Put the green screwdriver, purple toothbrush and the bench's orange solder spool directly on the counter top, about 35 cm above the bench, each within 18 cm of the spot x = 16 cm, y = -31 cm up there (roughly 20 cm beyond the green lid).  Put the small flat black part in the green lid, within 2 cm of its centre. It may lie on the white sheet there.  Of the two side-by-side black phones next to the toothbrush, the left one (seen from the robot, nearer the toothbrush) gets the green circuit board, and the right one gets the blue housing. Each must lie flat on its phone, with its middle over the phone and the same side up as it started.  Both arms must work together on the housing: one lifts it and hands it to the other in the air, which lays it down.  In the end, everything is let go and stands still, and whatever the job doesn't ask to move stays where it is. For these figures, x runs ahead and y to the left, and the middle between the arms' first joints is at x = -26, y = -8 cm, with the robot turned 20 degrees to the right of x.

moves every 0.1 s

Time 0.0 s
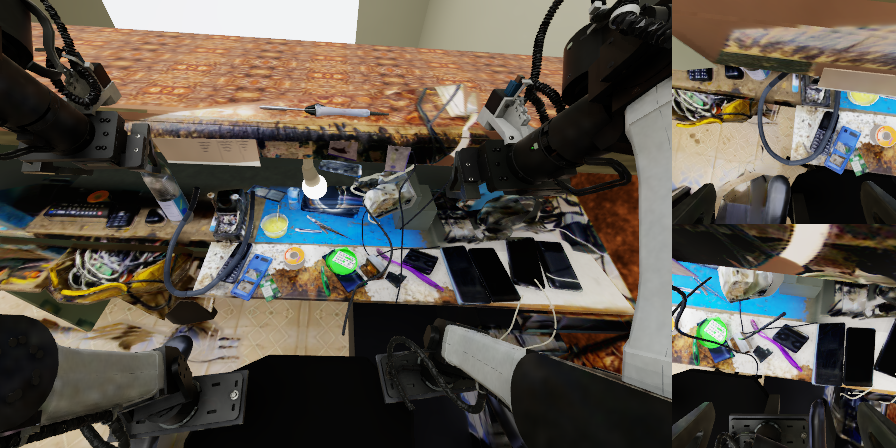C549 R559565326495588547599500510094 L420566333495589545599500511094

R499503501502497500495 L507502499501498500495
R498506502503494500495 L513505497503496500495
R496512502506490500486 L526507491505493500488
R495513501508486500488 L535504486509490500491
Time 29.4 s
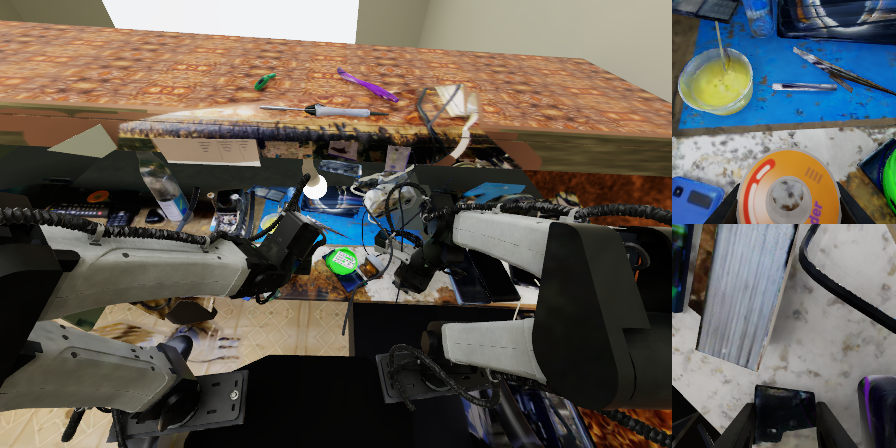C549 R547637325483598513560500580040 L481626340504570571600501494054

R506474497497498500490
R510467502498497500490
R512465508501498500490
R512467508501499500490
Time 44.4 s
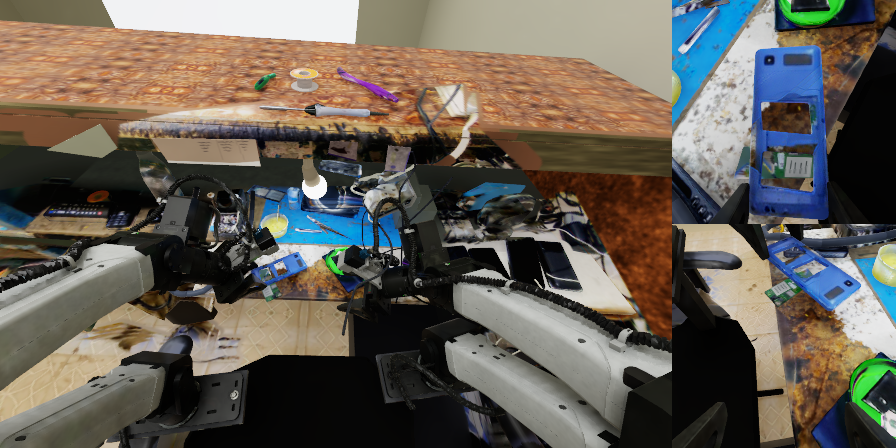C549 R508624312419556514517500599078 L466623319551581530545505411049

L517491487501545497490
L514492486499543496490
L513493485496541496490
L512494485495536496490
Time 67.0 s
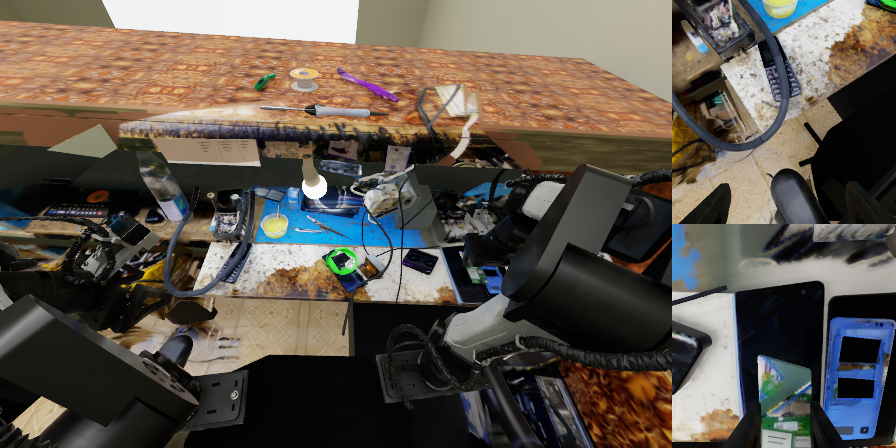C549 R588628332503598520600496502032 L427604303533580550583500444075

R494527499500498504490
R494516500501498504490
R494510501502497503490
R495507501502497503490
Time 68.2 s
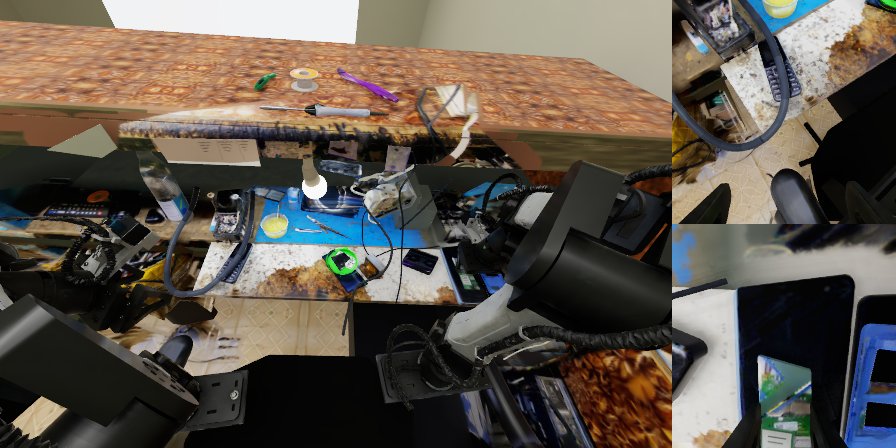C549 R586634332499598521600500504032 L427604303533580550583500444075

hold
hold
R500499499499500500520
R500499498499500500520
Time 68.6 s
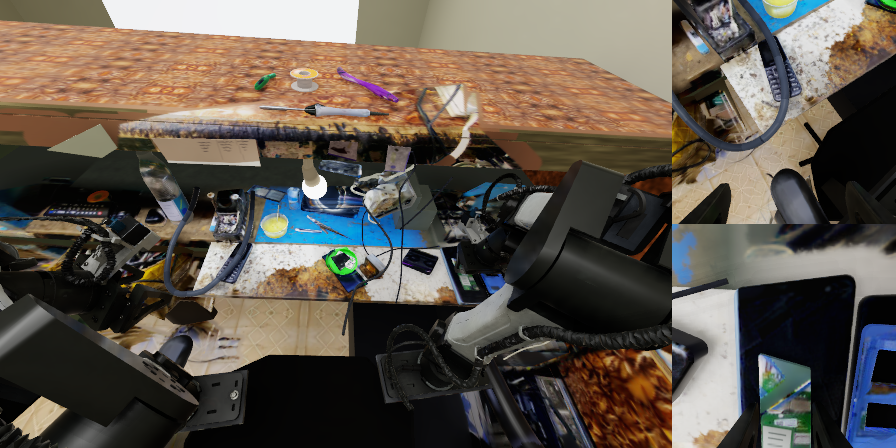C549 R586634332499598521600500504043 L427604303533580550583500444075

R497492496497500501515
R495484493496500502500
R494469490498499503500
R494454490500498503500
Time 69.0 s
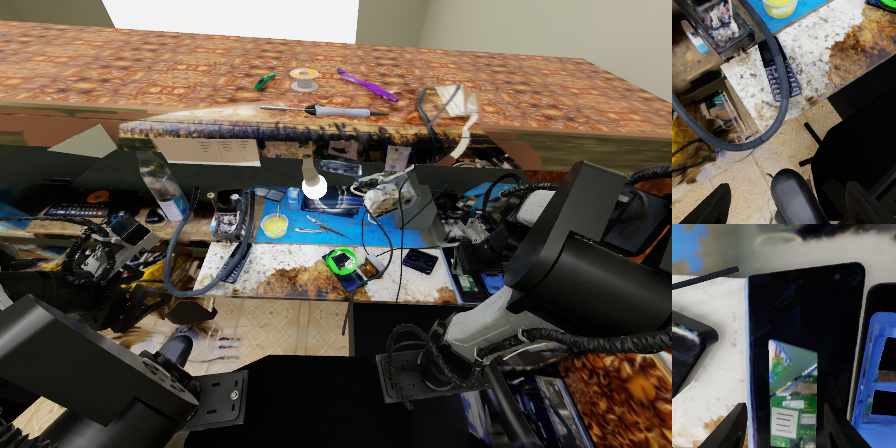C549 R585631330497598519600502504050 L427604303533580550583500444075

R496445488507497502505
R494445484511496503505
R494454480511496503506
R494460482510496502500
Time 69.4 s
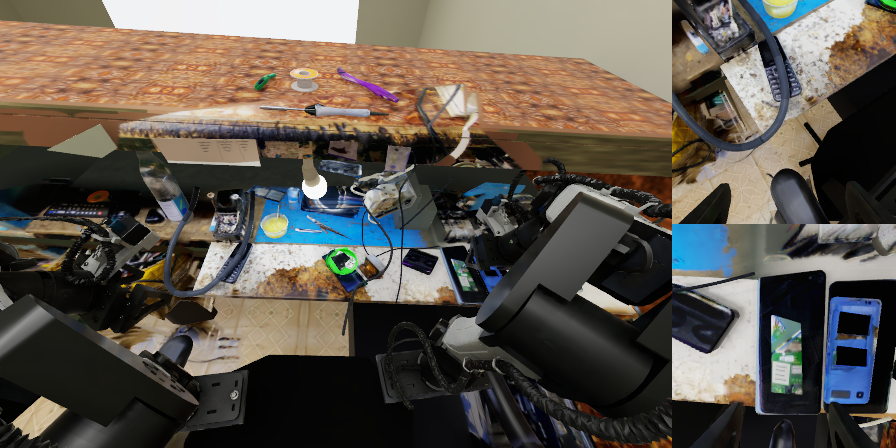C549 R586616326498595530600501504057 L427604303533580550583500444075

R498469488508498500500
R502474491506500498500
R502481496504500498500
R500485499
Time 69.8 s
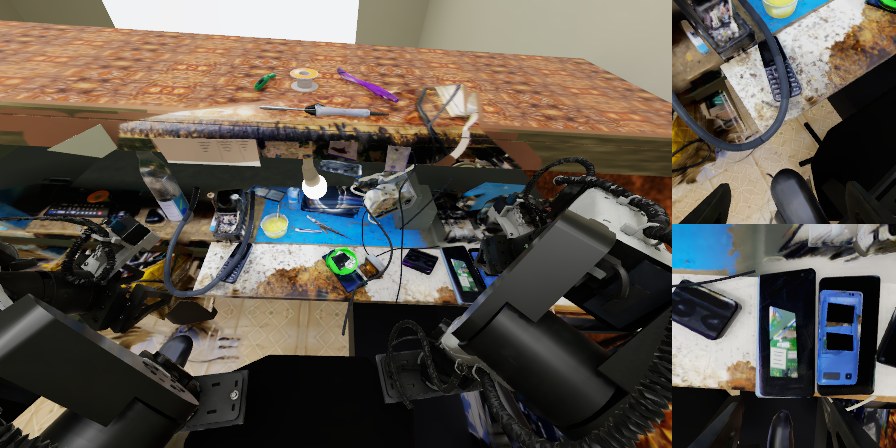C549 R587612322499594535600500503058 L427604303533580550583500444075

R499488501
R499488502
R499488502
R499488502
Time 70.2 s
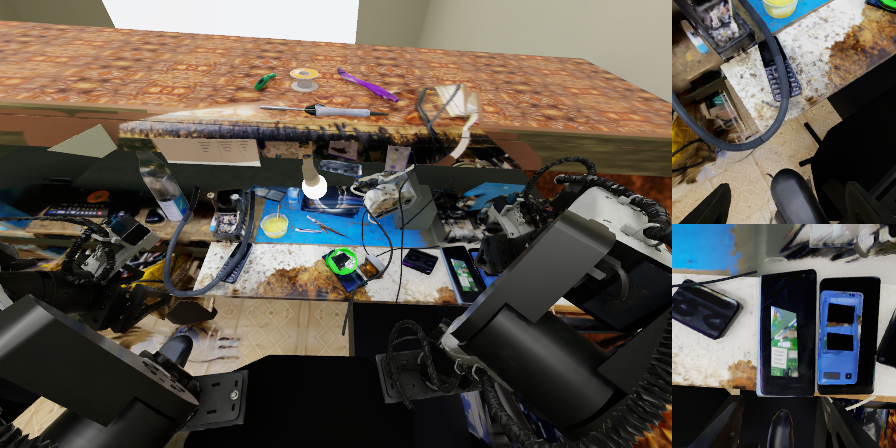C549 R587611323499593535600500504058 L427604303533580550583500444075

R500490502
R499494501
R499498500
hold
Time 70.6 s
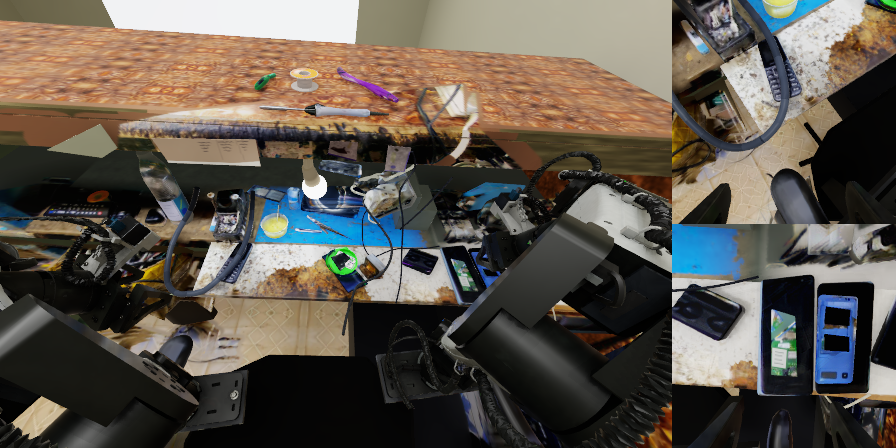C549 R587609323499593536600499504058 L427604303533580550583500444075

hold
hold
hold
hold
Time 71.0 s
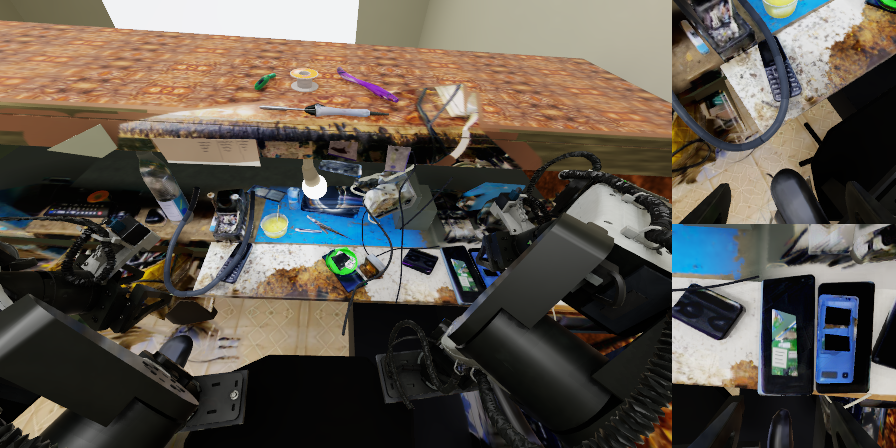C549 R587609323499593536600499504058 L427604303533580550583500444075

hold
hold
hold
hold
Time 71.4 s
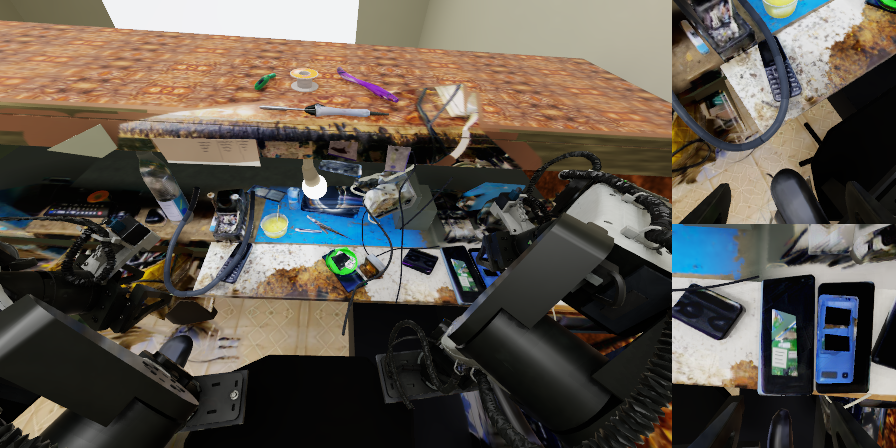C549 R587609323499593536600499504058 L427604303533580550583500444075

hold
hold
hold
hold
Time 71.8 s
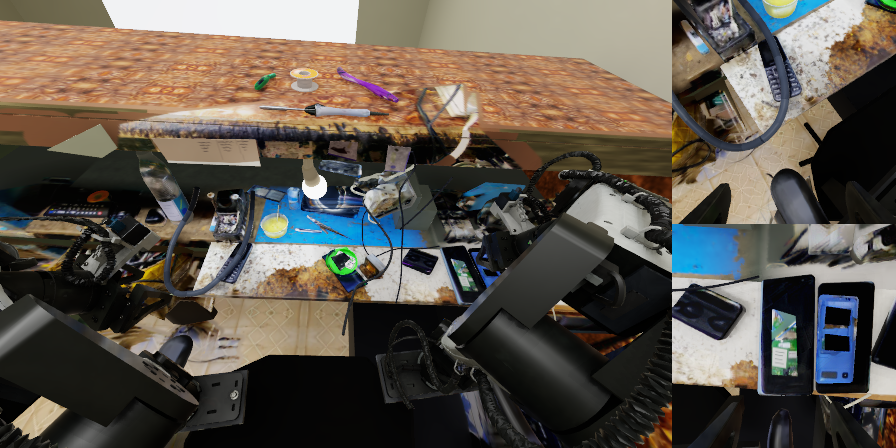C549 R587609323499593536600499504058 L427604303533580550583500444075

done
